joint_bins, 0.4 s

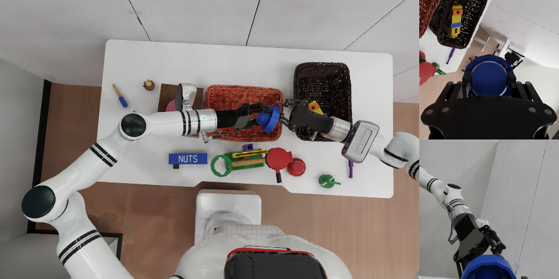R joints 58 69 -14 64 -119 -75 15, 418 -60 331, 32 95 -2, 92 -30 25, 19. L joints -47 -68 -45 -82 26 -39 -31, 393 -10 331, 18 -91 -36, 47 -25 85, 47. Camera 275 115 955, 8 1 -100, 5 -100 -1

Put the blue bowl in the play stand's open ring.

128 127 128 130 128 129 127 0 128 128 128 128 128 128 128 11
